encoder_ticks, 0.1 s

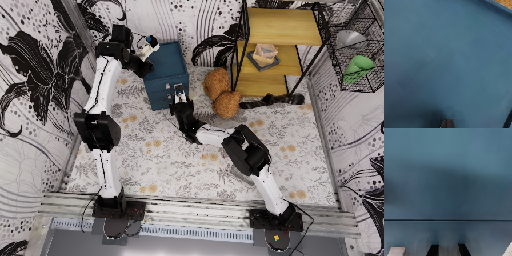R joints 49 136 90 33 33 7, 486 112 117, 95 26 -19, 27 -96 1, 15. L joints -1 125 134 -69 26 33, 520 223 238, 45 -42 -79, -67 -74 1, 0. Camera -87 18 922, 45 3 -89, 6 -100 0
2603,3596,3067,2427,2428,2127,15,2039,3472,3577,1267,2341,2418,0

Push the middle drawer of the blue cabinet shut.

2623,3556,2984,2455,2446,2152,28,2039,3490,3563,1226,2326,2418,0
